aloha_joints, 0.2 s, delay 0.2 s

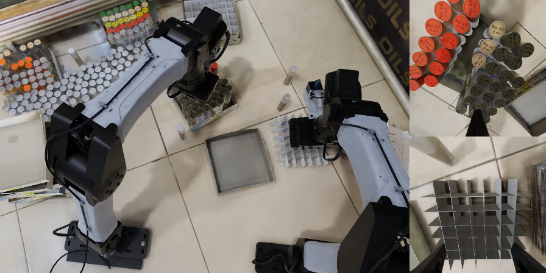R joints -2 90 59 -50 -2 -11, 299 -234 70, 16 3 -99, 15 -99 0, 77. L joints -26 113 99 -70 1 -4, 360 54 120, 9 -5 -99, -37 -93 1, 0. Camera 35 -3 810, 30 3 -95, 11 -99 0
[-0.451, 1.976, 1.729, -1.224, 0.010, -0.072, 0.00, -0.030, 1.565, 1.022, -0.870, -0.026, -0.184, 0.82]

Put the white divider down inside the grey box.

[-0.358, 1.928, 1.700, -1.325, 0.009, 0.007, 0.00, -0.033, 1.575, 1.007, -0.845, -0.024, -0.199, 0.83]
